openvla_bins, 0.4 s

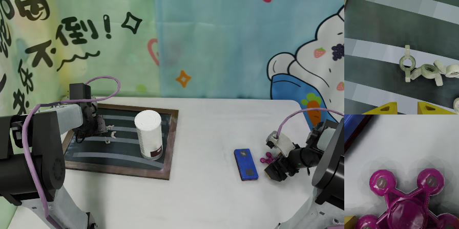R 344 162 797, -31 31 90, 74 -51 43, 74. L -273 53 842, -10 22 97, 98 -17 14, 15. Camera 726, -1 -65 -76

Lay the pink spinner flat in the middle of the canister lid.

87 102 95 127 128 127 183 128 128 128 128 128 128 39
